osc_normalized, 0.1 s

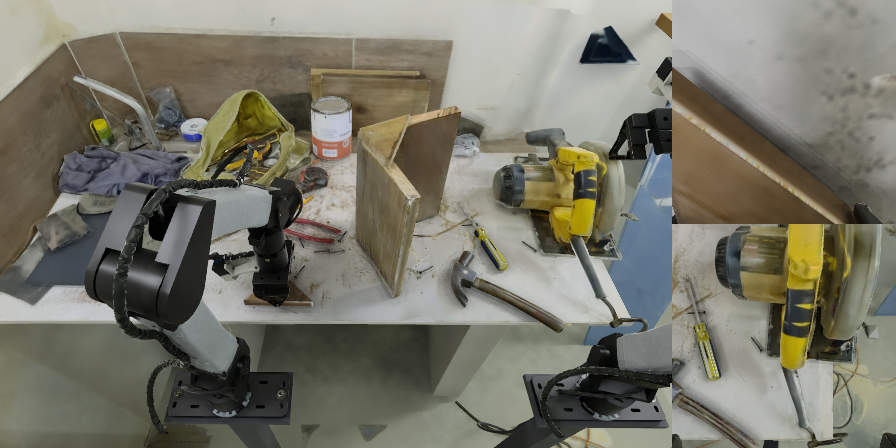R 275 -354 313, 48 1 -88, 1 -100 0, 93. L 207 246 26, -2 -1 -100, 100 -1 -2, 71. Camera -215 119 724, 64 2 -77, 1 -100 -1

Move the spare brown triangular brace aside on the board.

[0.000, 0.000, 0.000, 0.000, 0.000, 0.000, -1.00, -0.008, 0.004, -0.017, 0.000, 0.013, -0.004, 0.37]
